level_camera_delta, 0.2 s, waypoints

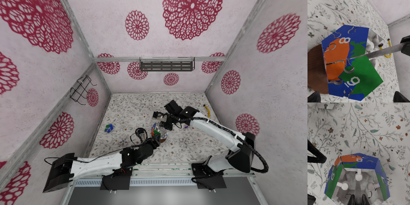R 49 599 295, -53 84 12, 22 0 98, 10. L 6 656 228, 50 43 75, 66 -75 -1, 87. Camera 799, 0 77 64, 100 0 0

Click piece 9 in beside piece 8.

R510520491493501491490 L490520495498498504460
